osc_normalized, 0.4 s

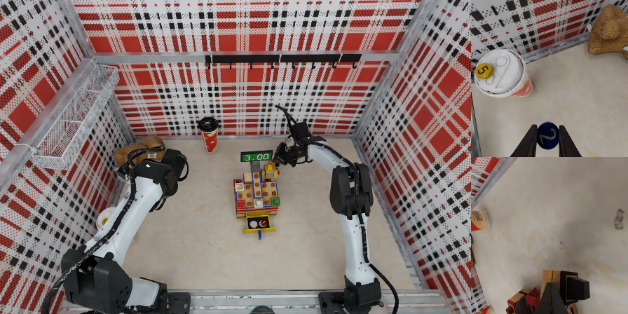R 550 -117 73, 35 52 -78, -22 -76 -61, 0. L 273 352 232, 27 62 -73, 92 -40 0, 22. Camera -122 57 899, 64 0 -77, -1 -100 -1

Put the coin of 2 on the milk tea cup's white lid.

[0.000, 0.000, 0.000, 0.000, 0.000, 0.000, 1.00, -0.077, 0.343, 0.045, -0.004, 0.003, 0.292, 0.79]
